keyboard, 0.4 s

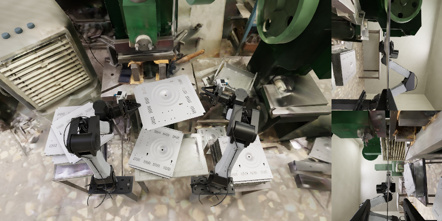R 199 785 576, -91 -2 41, -2 100 -1, 48. L -137 790 490, 95 -1 31, -1 -100 2, 2. Camera 966, 0 86 51, 100 0 0

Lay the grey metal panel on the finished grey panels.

R> a16 r1 s3 q2 x1 L> f1 x2
